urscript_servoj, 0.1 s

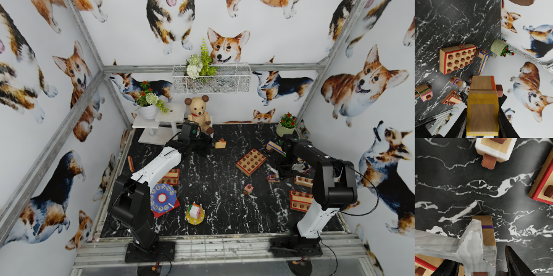R joints -3 103 71 -58 0 87, 318 -318 62, 0 -1 -100, -100 -1 0, 52. L joints -26 96 77 -16 30 -96, 391 15 235, 41 -76 -51, 59 -21 78, 31. Camera -130 71 884, 65 -2 -76, -3 -100 0
servoj([-0.0490, 1.7894, 1.2395, -1.0170, 0.0038, 1.5212]) # right
rq_move(109) # right
servoj([-0.4568, 1.6782, 1.3438, -0.2825, 0.5282, -1.6701]) # left
rq_move(169) # left

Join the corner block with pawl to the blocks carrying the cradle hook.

servoj([-0.0504, 1.7925, 1.2406, -1.0150, 0.0009, 1.5199]) # right
rq_move(123) # right
rq_move(255) # left
